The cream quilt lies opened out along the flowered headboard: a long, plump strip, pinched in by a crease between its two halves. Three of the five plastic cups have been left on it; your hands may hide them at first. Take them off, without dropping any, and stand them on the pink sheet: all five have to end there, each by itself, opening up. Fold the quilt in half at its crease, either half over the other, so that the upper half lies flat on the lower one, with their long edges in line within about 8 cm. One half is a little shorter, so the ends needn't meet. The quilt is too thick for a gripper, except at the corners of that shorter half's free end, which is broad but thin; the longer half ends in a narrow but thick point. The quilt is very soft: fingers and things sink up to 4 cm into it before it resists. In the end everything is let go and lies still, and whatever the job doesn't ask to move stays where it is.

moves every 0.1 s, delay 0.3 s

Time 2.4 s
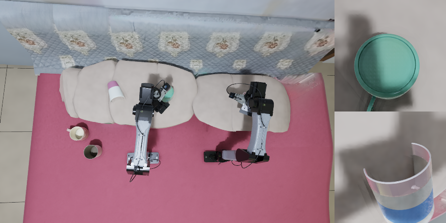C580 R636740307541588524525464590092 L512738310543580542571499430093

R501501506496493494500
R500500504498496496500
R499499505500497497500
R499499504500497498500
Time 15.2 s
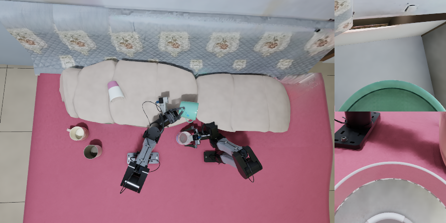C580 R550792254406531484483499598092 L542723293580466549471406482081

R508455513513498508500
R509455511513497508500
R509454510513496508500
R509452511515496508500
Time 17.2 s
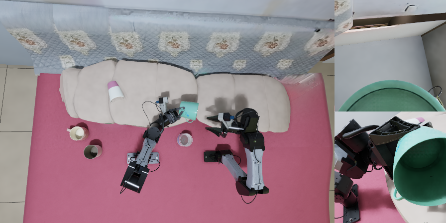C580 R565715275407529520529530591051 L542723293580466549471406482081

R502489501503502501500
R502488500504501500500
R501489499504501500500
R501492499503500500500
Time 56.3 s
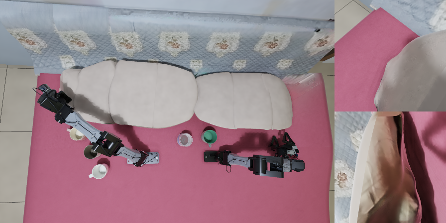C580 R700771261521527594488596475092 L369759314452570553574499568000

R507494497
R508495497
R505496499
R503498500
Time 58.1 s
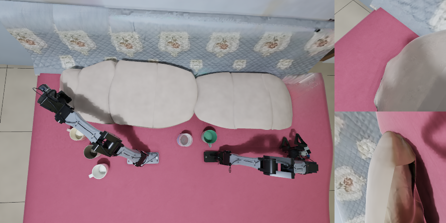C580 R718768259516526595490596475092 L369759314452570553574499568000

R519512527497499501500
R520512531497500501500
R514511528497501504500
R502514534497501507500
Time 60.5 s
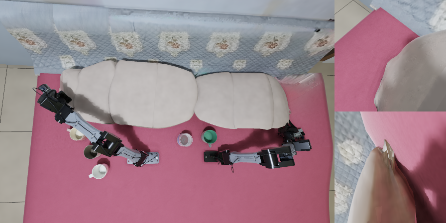C580 R716778286513531594489595470033 L369759314452570553574499568000

R501477500506501495490
R500462500509501492490
R498452499511501493490
R498442498511501491490
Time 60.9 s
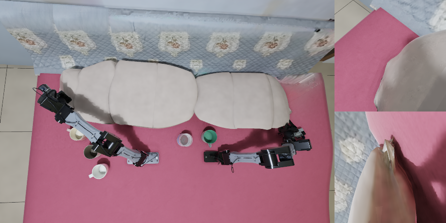C580 R716775287515528595497596472033 L369759314452570553574499568000

R497435497510500489490
R498450496508500495490
R499469495506500502490
R501484495504501506490
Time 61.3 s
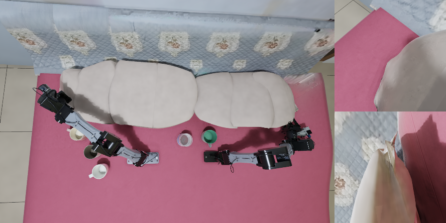C580 R715762288519518597517596479033 L369759314452570553574499568000

R503491495503501508490
R503491495503501508490
R503490494503501507490
R503491495503501507490
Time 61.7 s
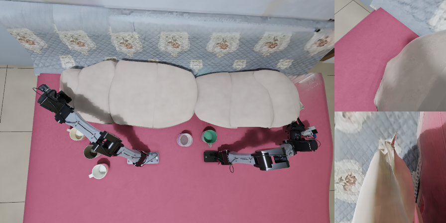C580 R715756288519514597523596481032 L369759314452570553574499568000

R502491496503501506490
R501491497503500505490
R501491498502500503490
R501492499
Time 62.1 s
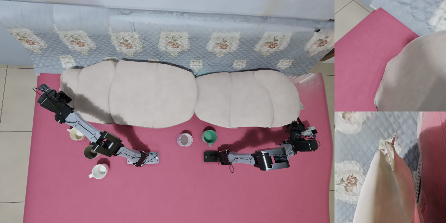C580 R715756288519514597518597482032 L369759314452570553574499568000

R501493499
R502495499
R503498499
R503499499
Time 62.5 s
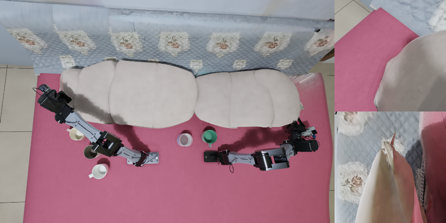C580 R714754288518513597514598484032 L369759314452570553574499568000

R503500499
R503501499
R502501499
R502501499
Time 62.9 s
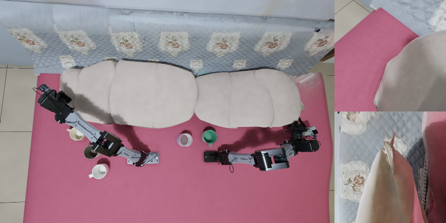C580 R714753288518513598515598485032 L369759314452570553574499568000

R502501499
R502501499
R502501499
R502501499
R502501499
R502501499
R505499500500498496490
R508497500501494494490
R510496500501491493490
R510503500501489494490
R507514501501490497490
R507519501501492499490
R509520501500494501490
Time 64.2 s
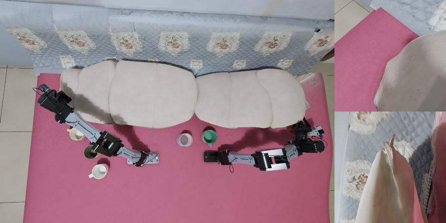C580 R717746288514509599526596487032 L369759314452570553574499568000

R511519501500495502490
R513518500501495502490
R514519499501496502490
R514521499501496503490
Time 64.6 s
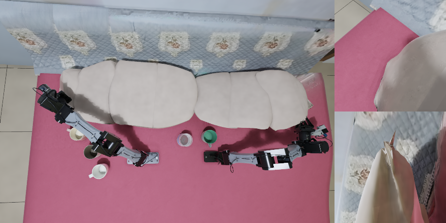C580 R720745288509508599530595490032 L369759314452570553574499568000

R515520500500496503490
R513519500500497503490
R515519499
R517520498500500503490
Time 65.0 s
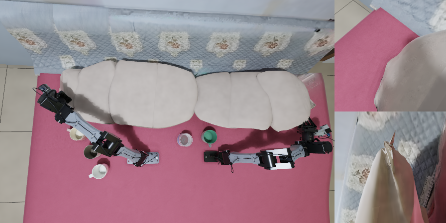C580 R723745288505506600532594493032 L369759314452570553574499568000

R520521497499501503490
R522522496499502504490
R523522496499503504490
R524522496499503504490
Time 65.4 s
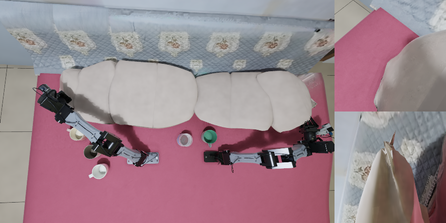C580 R725744289502505600534594495032 L369759314452570553574499568000

R526522495498504505490
R527522494498506505490
R528521493498507503490
R531521493498508503490
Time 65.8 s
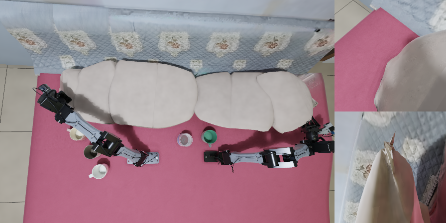C580 R727744289497504600533594497032 L369759314452570553574499568000

R534521492497509503490
R536522491497510503490
R537522491497511502490
R539522490497511501490
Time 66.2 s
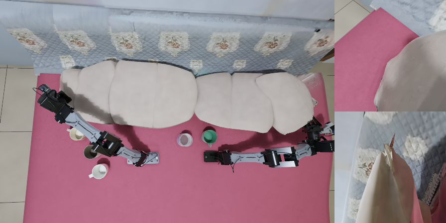C580 R728743289494503600532595499032 L369759314452570553574499568000

R541522489496512502490
R540523488496513501490
R540523488496514500490
R541524487496514500490
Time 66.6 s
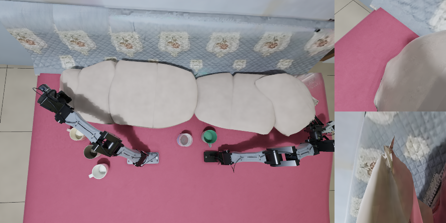C580 R731743290491502600531595500032 L369759314452570553574499568000

R544524486496515501490
R545524486496515501490
R546525485495516501490
R546525484495516501490
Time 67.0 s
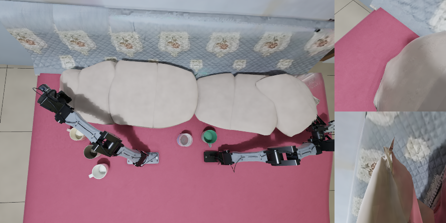C580 R734743291489502599531595502032 L369759314452570553574499568000

R546525483495516500490
R545526483495516500490
R538525483496517499490
R532523484496518497490
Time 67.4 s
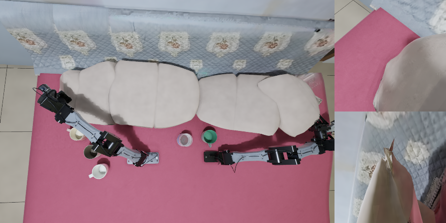C580 R737742291489502599530595502032 L369759314452570553574499568000

R529523485496519499490
R525521486495519501490
R522513487496519500490
R521506487496517498490
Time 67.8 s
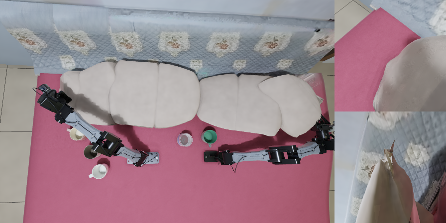C580 R739743291489501599533594503031 L369759314452570553574499568000

R521504487496516499490
R522505487496516499490
R522505487497515499490
R522505487497515499490
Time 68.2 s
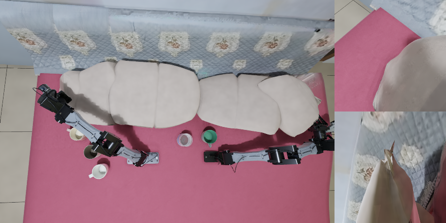C580 R739745291491502600532595501031 L369759314452570553574499568000

R521505487497515499490
R521505487496515499490
R522505487496515499490
R522504487497515498490
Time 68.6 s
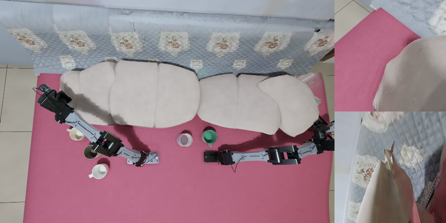C580 R739745291491502600532595501030 L369759314452570553574499568000

R521503488497515498490
R521504488497515498490
R521505488497515499490
R522505488497515499490
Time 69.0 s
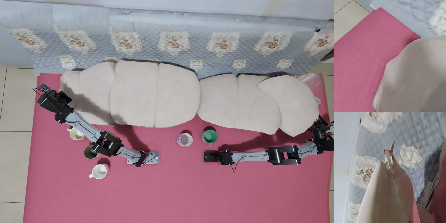C580 R739745291492502600532595501030 L369759314452570553574499568000

R522505488496515499490
R517497493496514495490 L499496485499496498540
R513487497496513490490 L499491471499493496540
R509477502496510486490 L499485460498491495540
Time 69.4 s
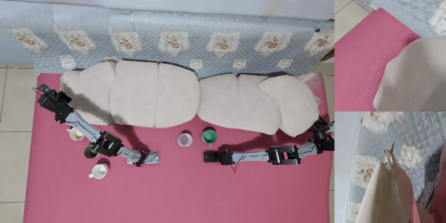C580 R739746291492502600532595501030 L369759314452570553574499568000

R509477503496510485490 L497480464500492497540
R505471507497508481490 L495476459501490498540
R501468509496508479490 L497478456501489497523
R497464512496507477490 L498480451500488495508
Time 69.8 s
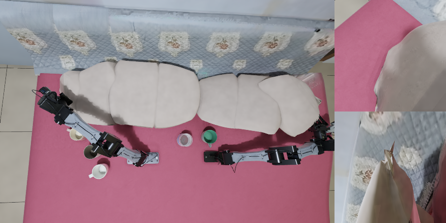C580 R738743291493504600534594499030 L370760307455575548570497571069

R500469510497507478490 L498483461500490496500
R496469511497506477490 L498487461501490496500
R495471510496507478490 L499489459501490496500
R492469510496507476490 L499488452500489495500
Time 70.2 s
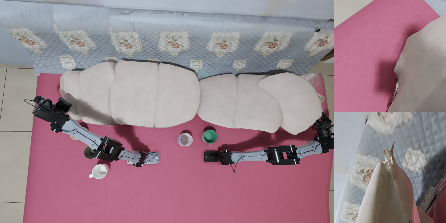C580 R734734295493505600546589499030 L369757294455579542563494578092

R495473510497505477490 L500489460501491496500
R492472510497505476490 L501494462501491495500
R490472510497505476490 L503498461500491494500
R487471510497505475490 L504499454500489492500
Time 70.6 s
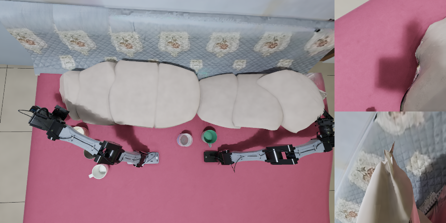C580 R730726297494507600557582497030 L368756282455582536554492584092

R490475508497504477490 L503496463501491495500
R488475510497503477490 L503497464501491495500
R485475511497503476490 L505499462501491494500
R482473512497503474490 L505503455501489493500
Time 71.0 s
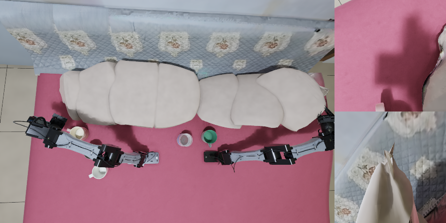C580 R724718300495509599567574496030 L368758270459586530545491589092

R486476510498503476490 L504500464501491495500
R484476510497502475490 L506503465501492494500
R482477512497501476490 L508505464501491493500
R479477514496501474490 L507508457501490492500
